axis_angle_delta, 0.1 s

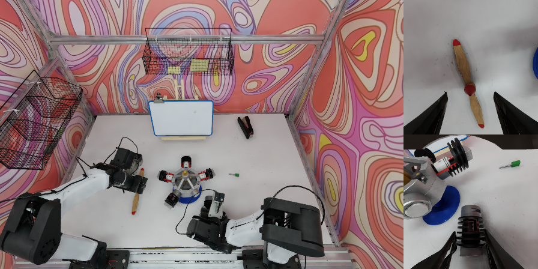R 185 -90 27, 80 11 -60, -8 -96 -28, 46. L 279 222 58, 30 -8 -95, -26 -97 0, 75. Camera -124 -58 881, 64 0 -77, -1 -100 0

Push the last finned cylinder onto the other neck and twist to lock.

right position: 0.0 0.1 0.7; rotation: 0.91 -0.40 -0.08 0.2; gripper: 0.0
left position: 0.0 0.0 0.0; gripper: 7.5
